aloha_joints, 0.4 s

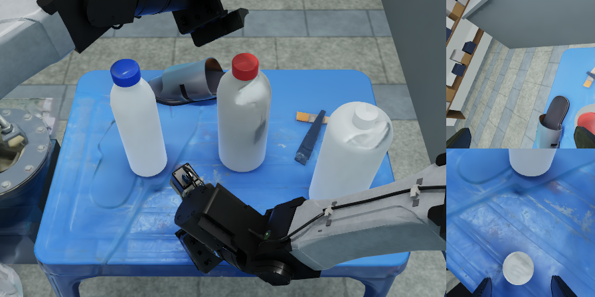R joints 69 101 48 3 21 21, 203 54 53, 54 43 -72, 64 -76 3, 54. L joints -39 94 100 -32 -2 46, 388 9 374, 72 -53 -45, -67 -35 -66, 91. Camera -123 4 722, 58 2 -81, 1 -100 -1
[-0.675, 1.637, 1.743, -0.567, -0.029, 0.809, 0.99, 1.204, 1.771, 0.840, 0.046, 0.360, 0.365, 0.58]

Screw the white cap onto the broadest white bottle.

[-0.703, 1.662, 1.740, -0.506, -0.099, 0.761, 1.00, 1.207, 1.727, 0.848, -0.021, 0.330, 0.389, 0.58]
